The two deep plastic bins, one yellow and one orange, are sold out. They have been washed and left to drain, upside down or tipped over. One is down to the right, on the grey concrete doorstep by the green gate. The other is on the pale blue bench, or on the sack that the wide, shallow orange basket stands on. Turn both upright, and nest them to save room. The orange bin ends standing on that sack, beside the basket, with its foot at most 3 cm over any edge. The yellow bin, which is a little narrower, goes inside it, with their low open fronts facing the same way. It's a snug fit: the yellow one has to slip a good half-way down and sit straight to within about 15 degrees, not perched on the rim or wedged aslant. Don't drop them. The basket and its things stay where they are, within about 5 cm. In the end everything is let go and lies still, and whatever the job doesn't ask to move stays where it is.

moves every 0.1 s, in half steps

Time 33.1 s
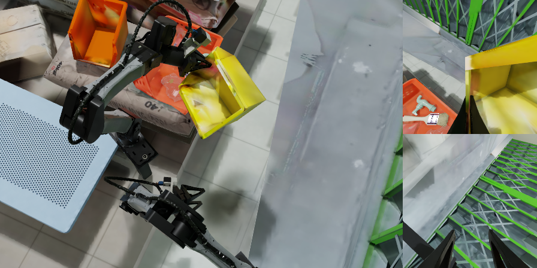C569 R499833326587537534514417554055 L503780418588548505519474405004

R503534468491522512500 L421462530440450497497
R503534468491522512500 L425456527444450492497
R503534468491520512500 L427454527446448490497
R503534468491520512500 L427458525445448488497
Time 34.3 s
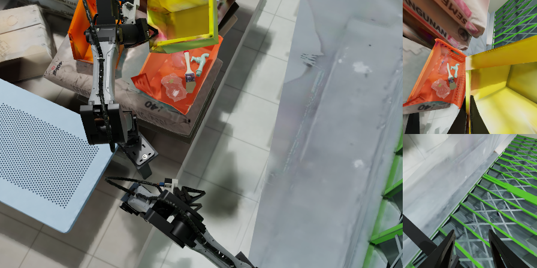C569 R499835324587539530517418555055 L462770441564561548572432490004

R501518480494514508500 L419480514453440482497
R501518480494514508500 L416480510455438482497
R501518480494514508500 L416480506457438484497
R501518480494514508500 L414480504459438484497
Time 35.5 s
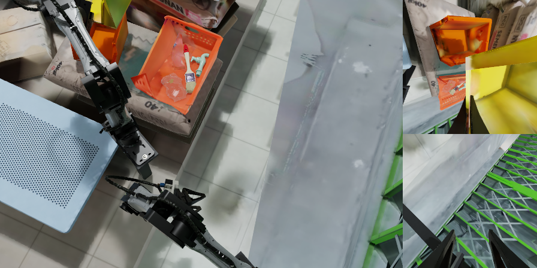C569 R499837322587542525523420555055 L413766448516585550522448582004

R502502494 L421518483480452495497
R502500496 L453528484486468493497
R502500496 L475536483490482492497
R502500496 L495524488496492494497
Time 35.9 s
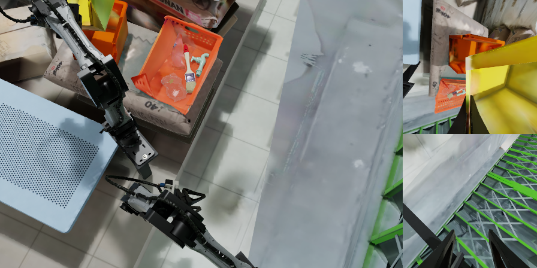C569 R499838322587542525523420555055 L405771446510589544506456589004

R502500496 L502514494
R502500496 L502496500
R502500496 L502492502
L502492500
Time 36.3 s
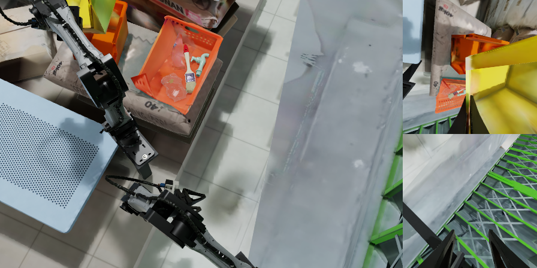C569 R499838322587543524524420555055 L404773445510590543505457590004

L504492500
L504492498
L504492498
L504492498
L504492498
L504492498
L504492498
L504492498
L506492500
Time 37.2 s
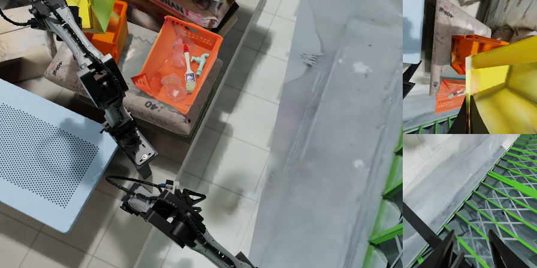C569 R500838321587542524524420555055 L404773445510590543505457590004

L506492500
L506494500
L506494500
L506496502
L510514500500506492497
L514534497497512486497
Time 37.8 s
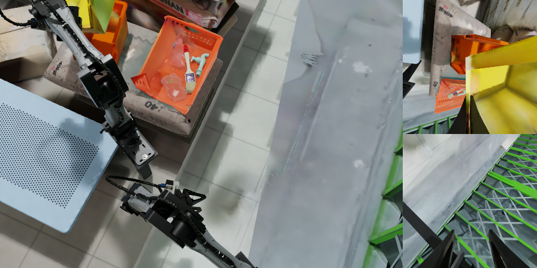C569 R500838321587542524524420555055 L404773445511590543505456590004

L508552498491512484497
L500564500487512485497
L490560508485510487497
L486556511485506487497
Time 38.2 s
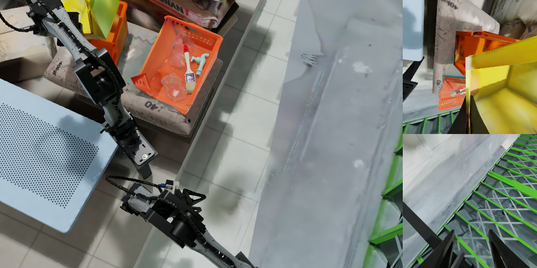C569 R500838321587542524524420555055 L403781444517591537504462592004

L490538508492506490497
L498520504496506494497
L502508502500506496497
L506506502500506496497
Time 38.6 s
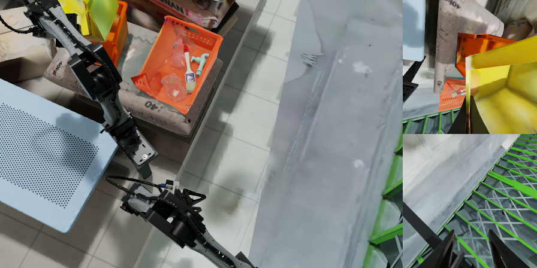C569 R500838321587542524524420555055 L402784445519592535504464593004

L506506502498506496497
L508506502498504496497
L508506502498504496497
L508506502498504496497
L508506502498504496497
L508506500498504496497
L508506500498504496497
L506506500498504496497
L506506500498504496497
L488510501496506500497
L468514499494506502497
L456516506495504512497
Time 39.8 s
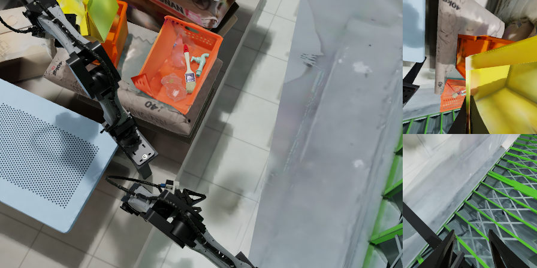C569 R500838321587542524524420555055 L400785445519592534505465593004

L448510510497500524497
L461508514500498538497
L471508515502496546497
L488518509504494552497
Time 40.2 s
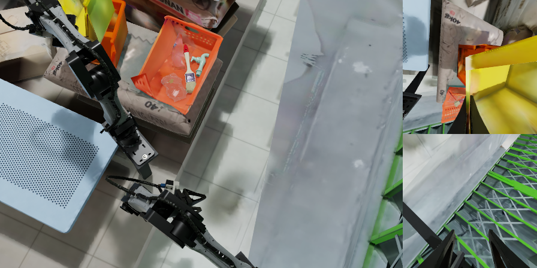C569 R500838321587542524524420555055 L397788447508594533512466593004

L502518502506492552497
L504522502506490540497
L504522508507492528497
L495530518513494519497
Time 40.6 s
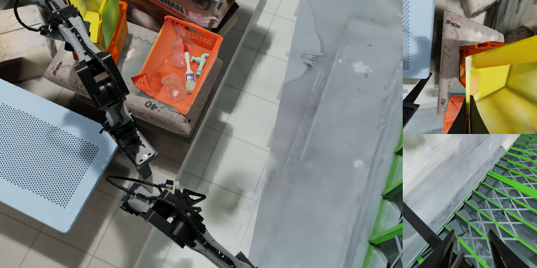C569 R500838321587542524524420555055 L402794446495594534517467593004

L493540520517496515497
L491550520523498513497
L491556522529500513497
L489558523531502511497
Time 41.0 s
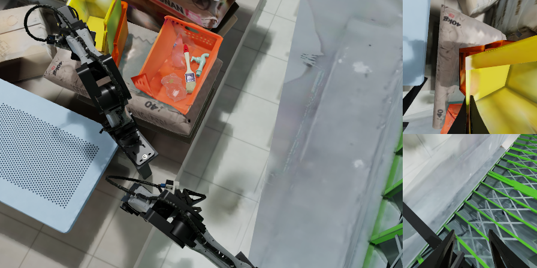C569 R500838321587542524524420555055 L403806446492591540518462591004

L489556525532502509497
L493554512524502503497
L498554498516502501497
L496530500510502502497
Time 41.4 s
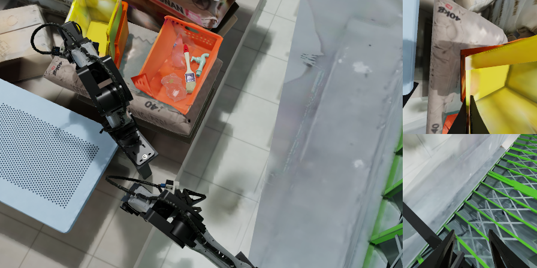C569 R500838321587542524524420555055 L403815445492587549517453587004

L498522500
L500518498
L500516496
L500516496
L500516496
L500516496
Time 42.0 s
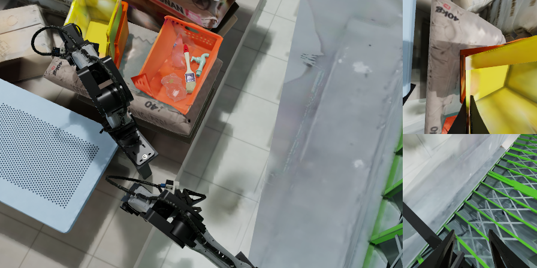C569 R500838321587542524524420555055 L403815446492586550517452586004

L500516496
L500516496
L500516494
L500514494
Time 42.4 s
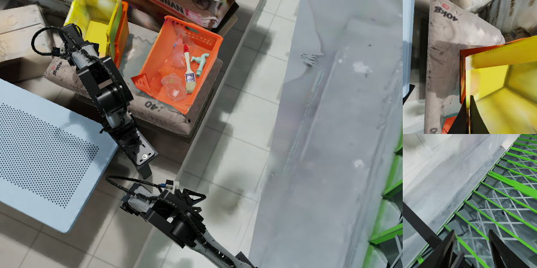C569 R500838321587542524524420555055 L403816446492586551518451585004

L500514494
L500514492
L500514492494500502540
L500514492494500502540
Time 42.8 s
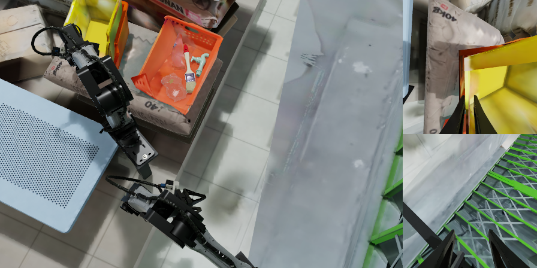C569 R500838321587542524524420555055 L403816447492585552518450585029

L500514490494500500540
L501514484492498500515
L501514482490498498507
L503516482490498498500
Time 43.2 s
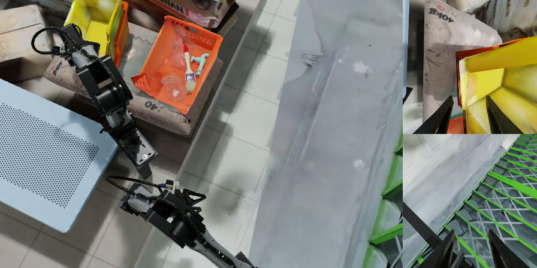C569 R500838321587542524524420555055 L403816447492584553520449584056

L503516482490498498500
L503516482490496498500
L512506459482498495500
L523496437476500491500
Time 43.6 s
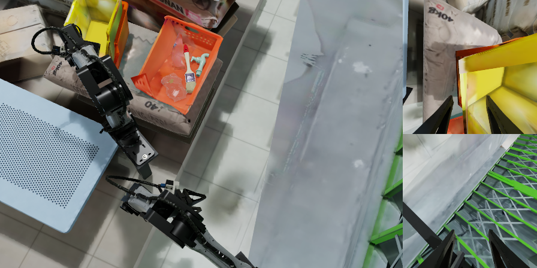C569 R500838321587542524524420555055 L403816447493585552520450584056

L529464423476500491500
L522430419482498493500
L513412433488496499500
L509420440490496498500
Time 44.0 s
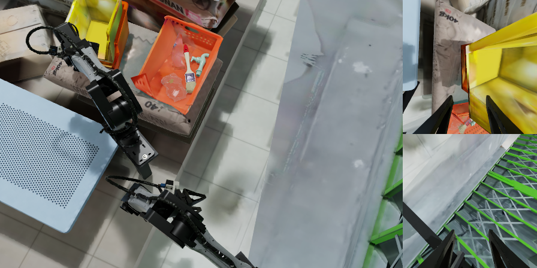C569 R500838321587543524524420555055 L405804440493585552520450584056

L506442452490496498500
L500458460492494500500
L501476468492496500500
L503488474492496498500
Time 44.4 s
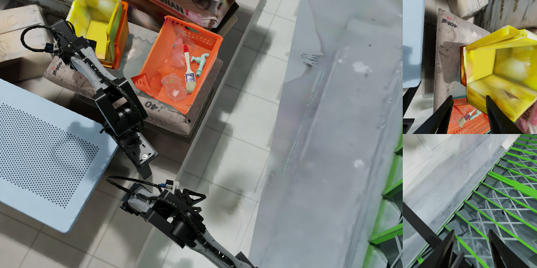C569 R500838321587543524524420555055 L405797437492584553520449584056

L503494476490496498500
L501496480492496498500
L499496480492496500500
L499496482492496500500
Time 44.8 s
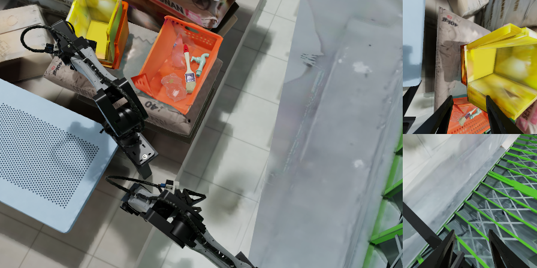C569 R500838321587543524524420555055 L405797437493585553520450584056

L499496482492496500500
L499496482492494500500
L499496482492494500500
L499496482492494500500
L499496482492494500500
L499496482492494500500
L499496484494496500500
L497496486494496500500
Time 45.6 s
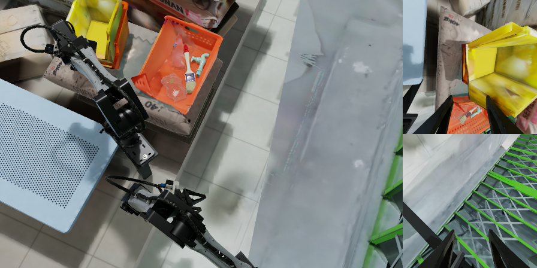C569 R500838321587543524524420555055 L406797436493586551520451585056

L498498490
L496500492
L496502494
L496502494
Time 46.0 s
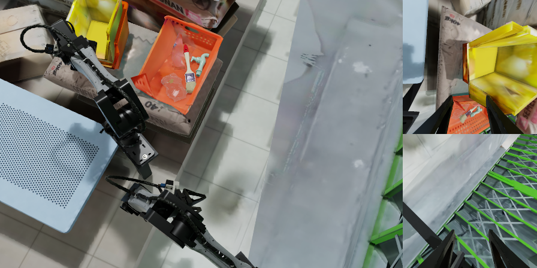C569 R500838321587543524524420555055 L406796435493586550519452585056

L494502496
L494502496
L494502496
L494502496
L494502496
L494502496
L496502496
hold
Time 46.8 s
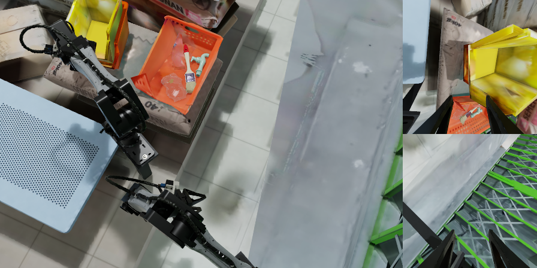C569 R500838321587543524524420555055 L405796435492586550519452586056

hold
hold
hold
hold
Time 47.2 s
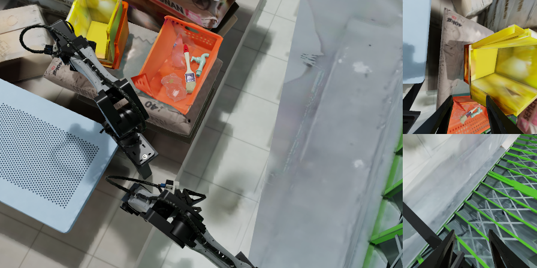C569 R500838321587543524524420555055 L405796435492586550519452586056

hold
hold
hold
hold
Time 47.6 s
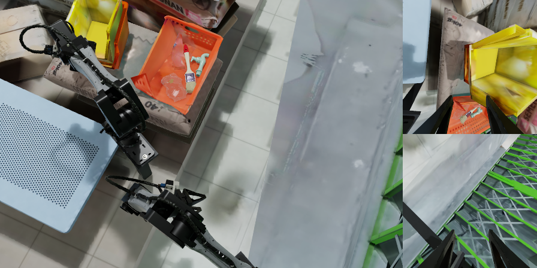C569 R500838321587543524524420555055 L405796435493587549519452586056

hold
hold
hold
hold
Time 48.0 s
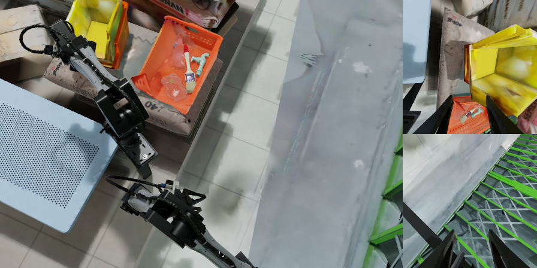C569 R500838321587543524524420555055 L405796435493587549519453586056

done
